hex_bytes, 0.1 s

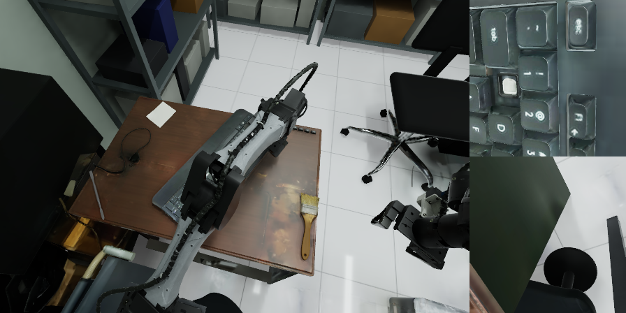R 365 572 117, -12 98 15, 75 19 -63, 93. L 86 652 442, -15 89 42, 73 39 -56, 93. Camera 705, 0 87 50, 100 0 0

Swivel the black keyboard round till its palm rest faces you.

8008008008008008000007FE78A83F80480D7CE027
